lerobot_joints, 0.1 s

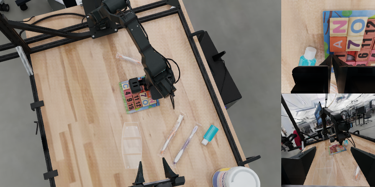R joints -5 0 -1 1 0 17, 26 -216 185, 11 99 -1, 95 -11 -28, 80. L joints 20 121 85 -56 1 21, 127 102 17, -2 3 -100, -100 3 2, 0. Camera -28 -254 1156, 9 28 -96, 96 -29 0
{"right_j1.pos": -5.0, "right_j2.pos": -0.3, "right_j3.pos": -1.0, "right_j4.pos": 1.1, "right_j5.pos": 0.0, "right_j6.pos": 17.1, "right_grip.pos": 100, "left_j1.pos": 19.7, "left_j2.pos": 121.1, "left_j3.pos": 84.9, "left_j4.pos": -55.8, "left_j5.pos": 0.9, "left_j6.pos": 21.5, "left_grip.pos": 0}

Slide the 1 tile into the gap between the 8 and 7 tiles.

{"right_j1.pos": -5.0, "right_j2.pos": -0.3, "right_j3.pos": -1.0, "right_j4.pos": 1.1, "right_j5.pos": 0.0, "right_j6.pos": 17.1, "right_grip.pos": 100, "left_j1.pos": 18.5, "left_j2.pos": 120.5, "left_j3.pos": 84.0, "left_j4.pos": -55.2, "left_j5.pos": 0.5, "left_j6.pos": 19.8, "left_grip.pos": 0}
